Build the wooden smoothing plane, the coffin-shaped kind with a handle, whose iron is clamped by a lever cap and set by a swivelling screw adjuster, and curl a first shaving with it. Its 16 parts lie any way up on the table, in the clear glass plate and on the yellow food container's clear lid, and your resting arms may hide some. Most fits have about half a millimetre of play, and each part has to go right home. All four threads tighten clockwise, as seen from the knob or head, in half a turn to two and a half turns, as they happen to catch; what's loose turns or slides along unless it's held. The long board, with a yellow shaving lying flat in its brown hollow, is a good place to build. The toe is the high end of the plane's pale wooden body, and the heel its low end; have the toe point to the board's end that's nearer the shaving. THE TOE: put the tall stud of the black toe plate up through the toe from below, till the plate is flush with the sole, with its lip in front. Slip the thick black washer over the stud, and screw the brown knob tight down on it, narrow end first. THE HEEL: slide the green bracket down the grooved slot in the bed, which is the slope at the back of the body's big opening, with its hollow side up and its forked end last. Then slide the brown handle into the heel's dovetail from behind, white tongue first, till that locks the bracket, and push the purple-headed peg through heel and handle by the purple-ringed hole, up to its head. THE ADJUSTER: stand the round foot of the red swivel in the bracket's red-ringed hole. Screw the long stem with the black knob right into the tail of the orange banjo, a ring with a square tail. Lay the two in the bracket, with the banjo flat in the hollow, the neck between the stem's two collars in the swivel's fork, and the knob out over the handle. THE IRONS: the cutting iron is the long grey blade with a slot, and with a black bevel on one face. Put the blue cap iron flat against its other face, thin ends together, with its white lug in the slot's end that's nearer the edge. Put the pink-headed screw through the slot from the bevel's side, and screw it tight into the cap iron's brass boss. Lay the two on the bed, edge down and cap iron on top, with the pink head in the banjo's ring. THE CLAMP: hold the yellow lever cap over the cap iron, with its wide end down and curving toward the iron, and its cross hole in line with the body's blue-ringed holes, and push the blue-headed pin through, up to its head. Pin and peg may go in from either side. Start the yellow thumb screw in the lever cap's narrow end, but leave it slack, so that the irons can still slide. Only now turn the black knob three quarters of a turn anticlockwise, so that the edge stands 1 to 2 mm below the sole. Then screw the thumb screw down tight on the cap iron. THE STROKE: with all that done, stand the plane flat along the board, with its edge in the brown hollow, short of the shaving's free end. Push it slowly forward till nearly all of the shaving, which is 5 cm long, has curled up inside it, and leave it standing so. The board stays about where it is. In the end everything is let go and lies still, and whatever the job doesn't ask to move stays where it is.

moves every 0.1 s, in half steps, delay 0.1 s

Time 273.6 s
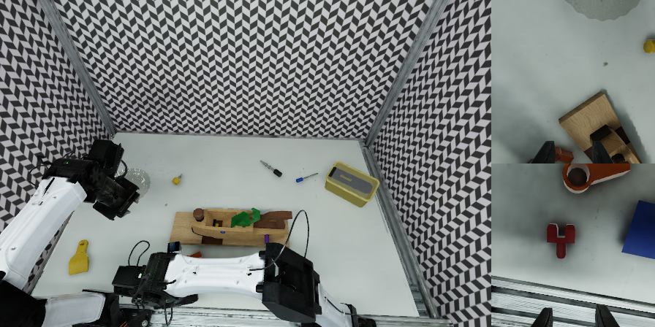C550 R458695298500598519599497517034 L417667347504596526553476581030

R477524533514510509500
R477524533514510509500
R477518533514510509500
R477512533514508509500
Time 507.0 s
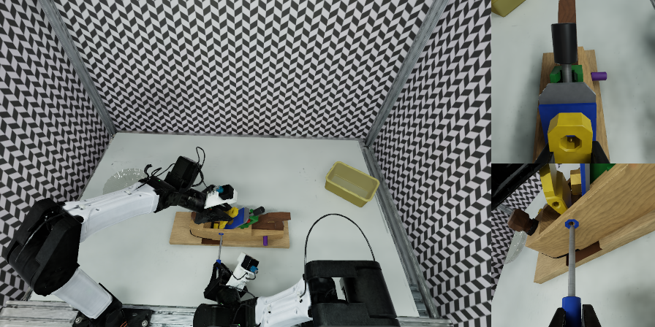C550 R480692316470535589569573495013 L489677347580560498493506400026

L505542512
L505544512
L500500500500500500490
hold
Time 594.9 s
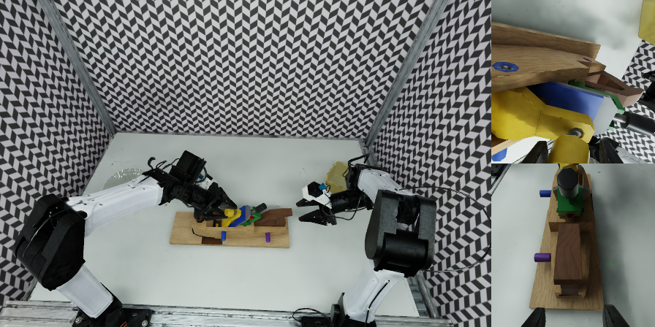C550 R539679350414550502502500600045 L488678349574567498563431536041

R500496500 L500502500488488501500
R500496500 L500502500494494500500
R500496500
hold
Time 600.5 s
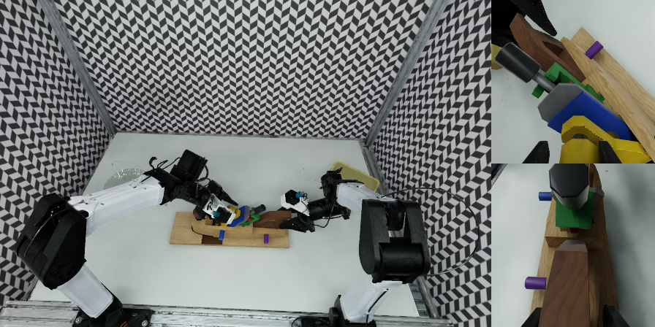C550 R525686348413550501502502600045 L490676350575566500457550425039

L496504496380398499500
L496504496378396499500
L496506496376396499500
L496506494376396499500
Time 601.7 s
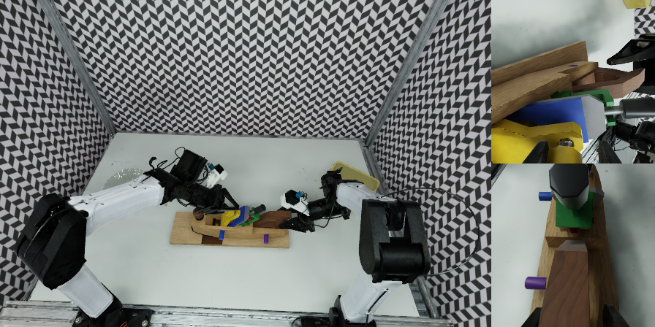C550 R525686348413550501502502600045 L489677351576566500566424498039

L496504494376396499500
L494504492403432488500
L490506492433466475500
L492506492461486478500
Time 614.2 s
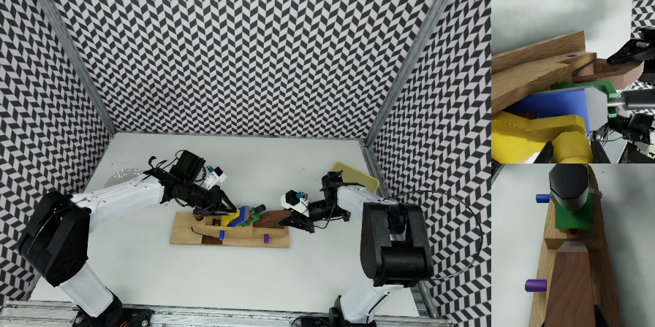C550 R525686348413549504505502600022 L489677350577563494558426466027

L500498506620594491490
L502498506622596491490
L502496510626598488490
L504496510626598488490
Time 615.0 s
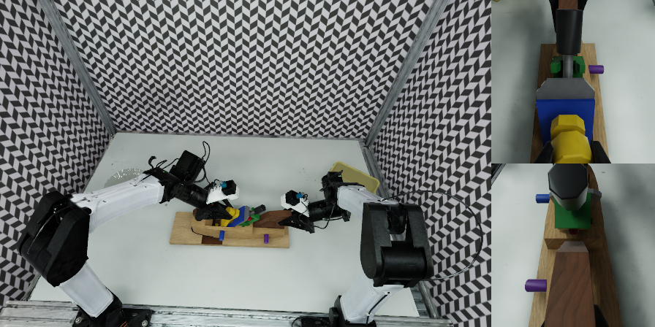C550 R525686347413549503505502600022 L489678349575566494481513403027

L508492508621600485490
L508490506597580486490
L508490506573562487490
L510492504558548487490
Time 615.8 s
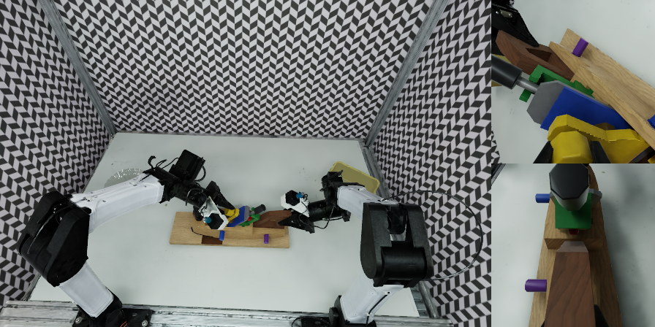C550 R525686347413549503505502600022 L488677350575566496440566455027

L510492498502506492490
L510492498500506492490
L510492498500504492490
L508492498498504492490
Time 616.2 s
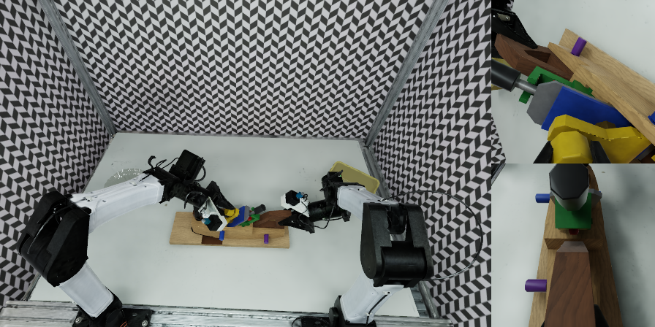C550 R525686347413549503505502600022 L488677350575566497439567457027

L508492498498504492490
L508492498498504492490
L508494498498502492490
L508494498498502492490
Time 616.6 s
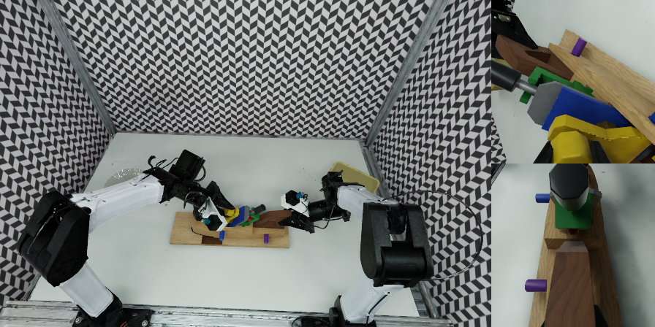C550 R525686347413549503505502600022 L488677350576565496440567457027

L508494500500502494490
L508494500500502494490
L506494500
L506494500
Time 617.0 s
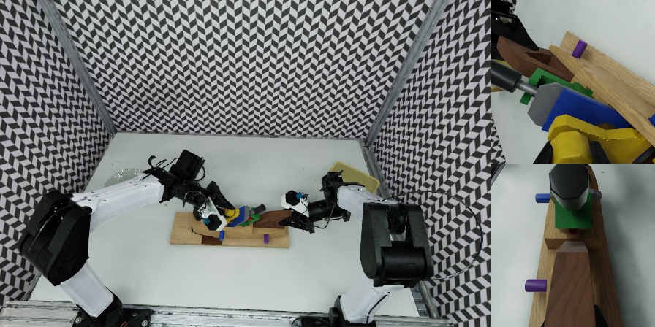C550 R525686347413549504505502600022 L489677349576564495440567457027

L506494502
L506494502
L504494504
L502496504
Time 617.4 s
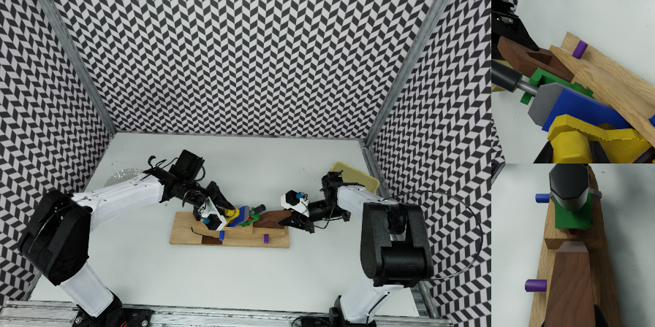C550 R525686347413549504505502600022 L489677349577564495441567456027

L500500504502500500490
hold
hold
L500500502502500500514
L500500502502500500513
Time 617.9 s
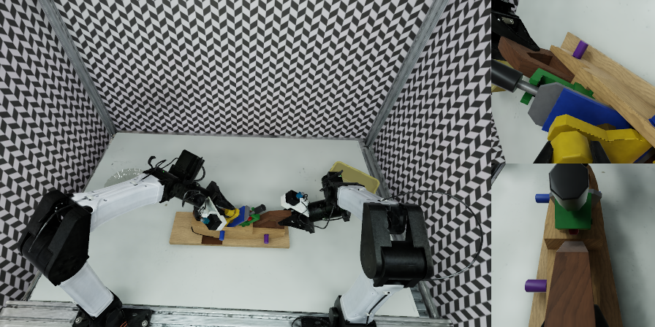C550 R525686347413549504505502600022 L489677349577564495441568456027

L500500502502500500512
L488514497496498510500
L488514497496496510500
L488514497496498510500
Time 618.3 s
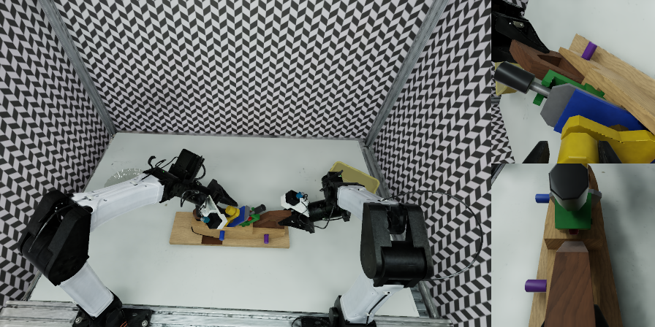C550 R525686347413549504505502600022 L490675350579561495443571459039

L490514496462472512500
L490512496429446513500
L490512496401424514500
L490512498387412515500
L490514498379406515500
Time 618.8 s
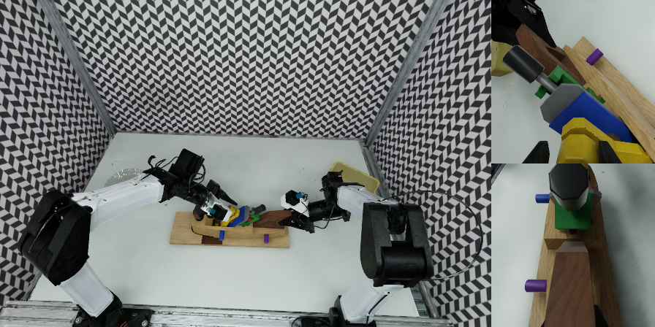C550 R525686347413549504505502600022 L490675350579561495457548424039

L490512498375404516500
L492514496375402516500
L492514496373402516500
L492514496373400516500
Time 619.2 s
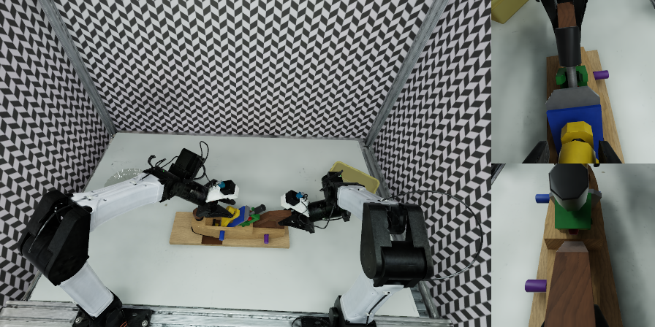C550 R525686347413549504505502600022 L490675351579561494497494400039

L490514498373400516500
L490516498373400516500
L490514498375402516500
L490514498375402516500
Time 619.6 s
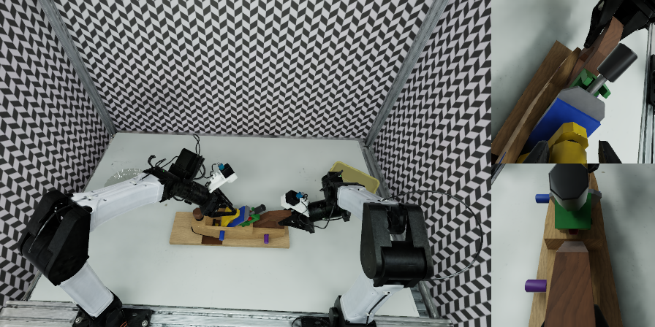C550 R525686347413549504505502600022 L489676351579561494540442429039

L490514498375402516500
L490514498374402514500
L492514498374402514500
L494510496406428508500
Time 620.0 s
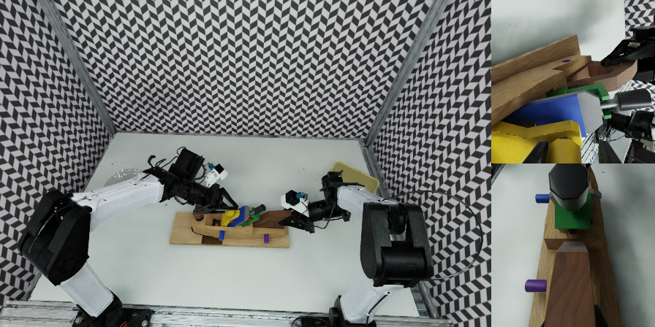C550 R525686347413549504505502600022 L489676351579561494560421495039

L494506496440454501500
L494506496468474499461
L494508494484486499461
L500498498494494498474
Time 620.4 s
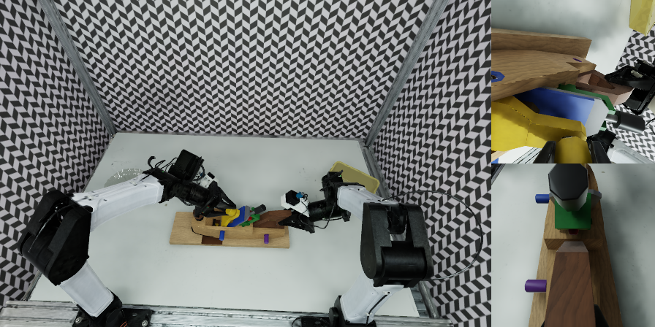C550 R525686347413549504505502600022 L489677351580560494559424527027

L498502496498496500474
L498500496500498500474
L496502498
L496502498
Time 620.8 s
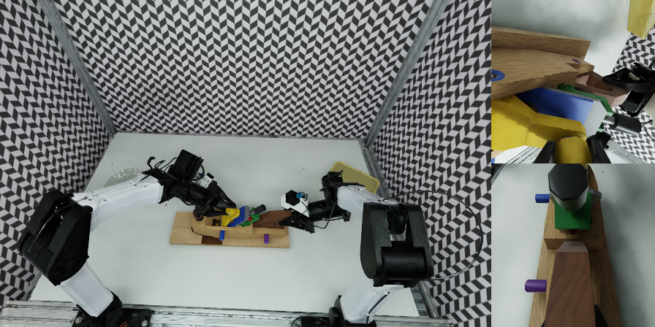C550 R525686347413549504505502600022 L489677351580560494558424528027

L496502498
L498502498
L498502498
hold
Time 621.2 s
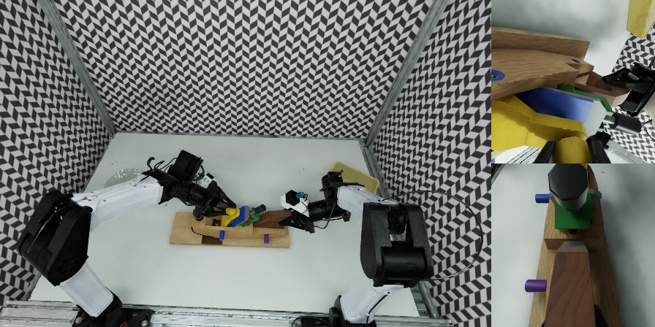C550 R525686347413549504505502600022 L489677351580559495558424528027

hold
hold
hold
L498502498518512499490
L498502498534524499490
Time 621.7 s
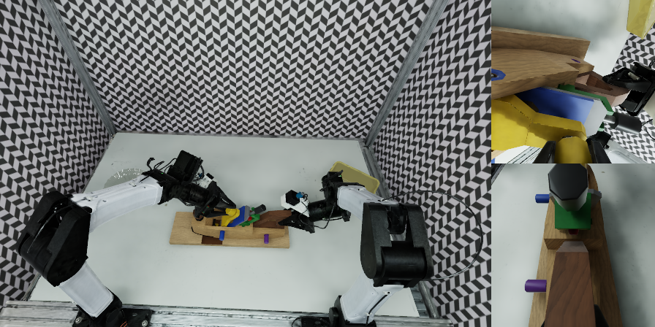C550 R525686347413549504505502600022 L488677350580559495558423527027

L498500500550536498490
L500502500558542497490
L500502500562544497490
L500502500562546497490
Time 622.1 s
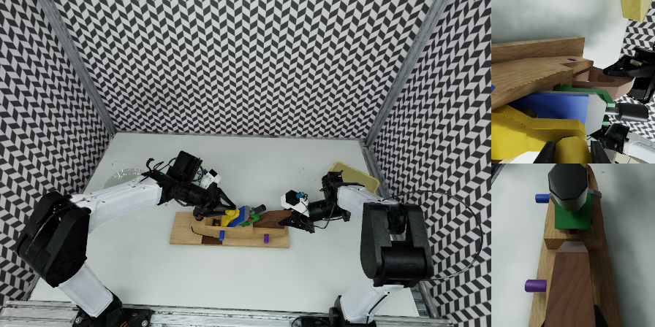C550 R525686347413549504505502600022 L488677350581559495559419498027

L498502500564546497490
L500502502564546499490
L500502500566548499490
L500502502566548499490
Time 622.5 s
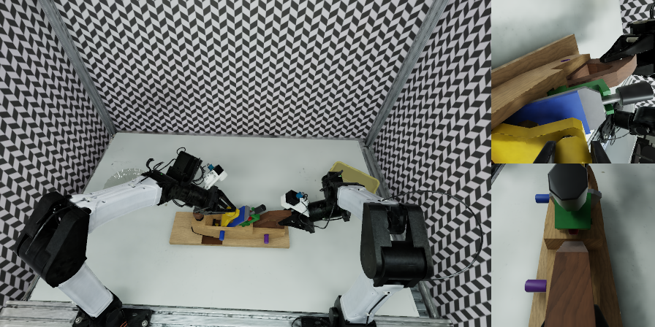C550 R525686347413549504505502600022 L489677350581559494553424462027

L498502502566546499490
L498504504566546499490
L498504504568546499490
L498504506570546499490
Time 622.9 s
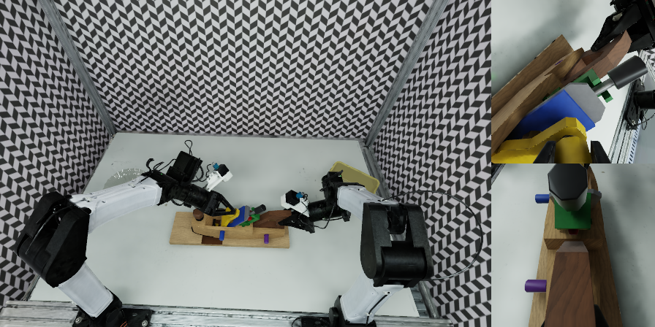C550 R525686347413549504505502600022 L489677350581559493540438433027

L498504508572548499490
L498502508572548499490
L498502508572548499490
L500502508572548499490
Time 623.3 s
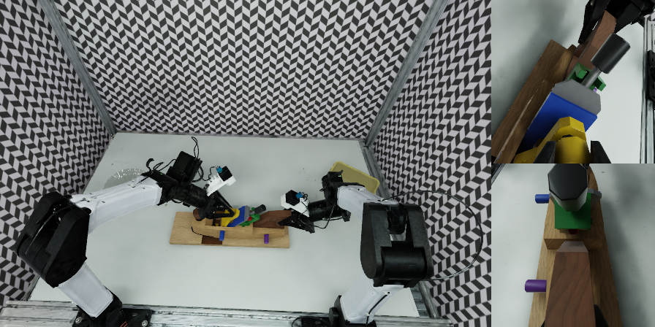C550 R525686348413549504505502600022 L489676349581559493521461411027

L500502508572548499490
L500502510574548499490
L500502510574548499490
L501502512574548499490
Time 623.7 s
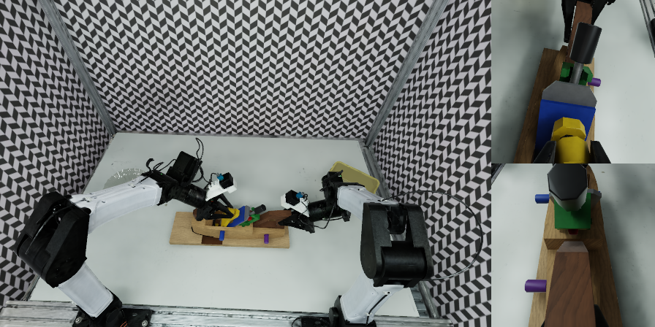C550 R525686348413549504505502600022 L489676349580559493500488401027

L501502512576548497490
L501502512576548497490
L501502512574548497490
L503502512574548497490
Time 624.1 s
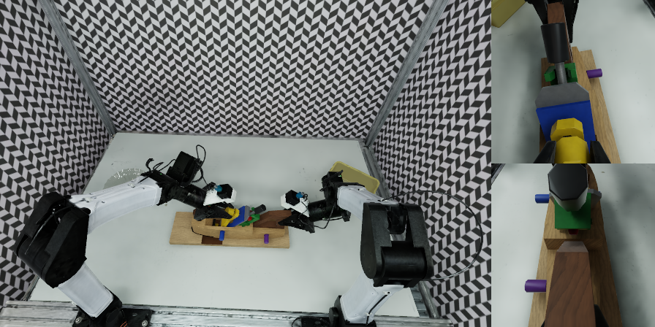C550 R525686348413549504505502600022 L489676349580559493478518404027

L503502512576548497490
L503502512576548497490
L503500512576550497490
L503500514576550497490
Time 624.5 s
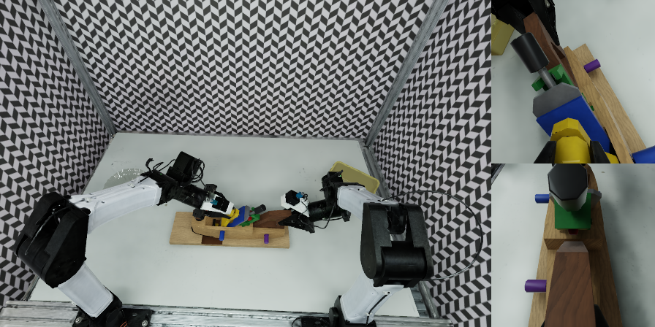C550 R525686348413549504505502600022 L489676348580560493459545421026

L503500514576548497490
L503500512574548497490
L502502510552534498490
L502500510536520498490
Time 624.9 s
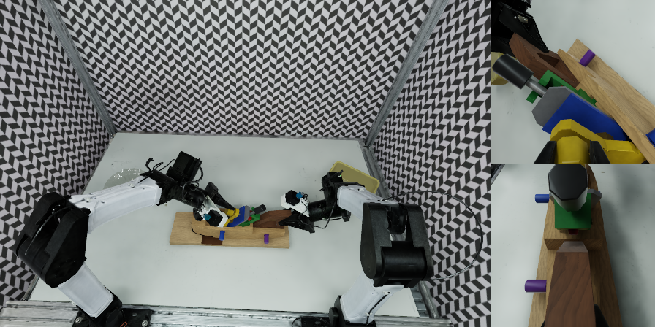C550 R525686348413549504505502600022 L489676348580560494446567449026

L505500512522510499490
L505500512514506499490
L505500512510504500490
L505500512508502500490
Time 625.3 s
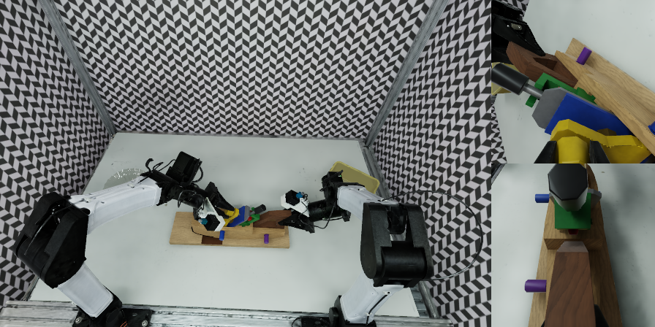C550 R525686348413549504505502600022 L489676348580560494444570455026

L505500512506500500490
L505500512
L505500512
L504500510
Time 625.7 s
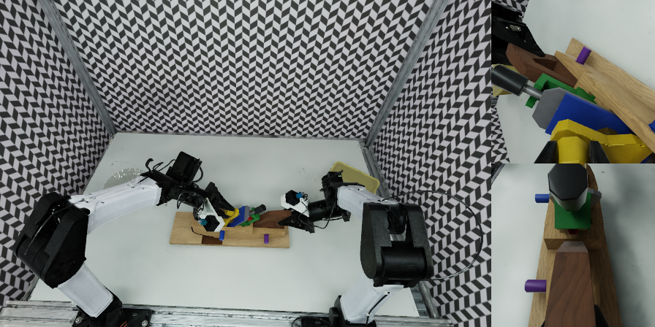C550 R525686348413549504505502600022 L489676348580560494444571457026

L504500510
L502500506
L500500502502500500490
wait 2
L500500502500500500514
L500500502500500500514
L500500502500500500512
L496506490492500504500
L495508486490500504500
